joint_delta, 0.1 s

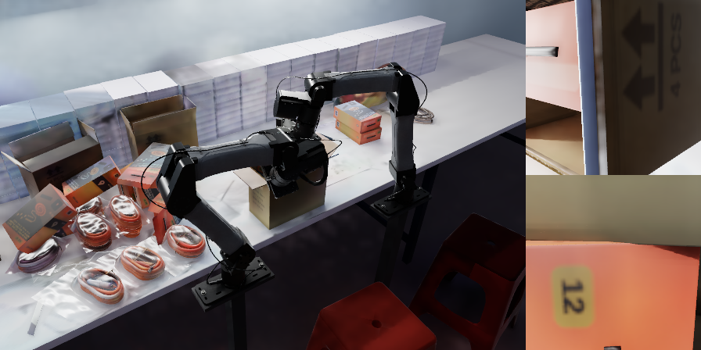R joints 64 101 98 -75 3 62, 169 5 184, 14 16 -98, 4 -99 -15, 51. L joints -97 59 56 -74 -45 5, 95 129 201, 68 -25 -69, -71 2 -70, 2. Camera -685 662 884, 69 -44 -58, -54 -84 0

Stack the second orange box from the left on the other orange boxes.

R455416586437445460487 L499500499493512496498
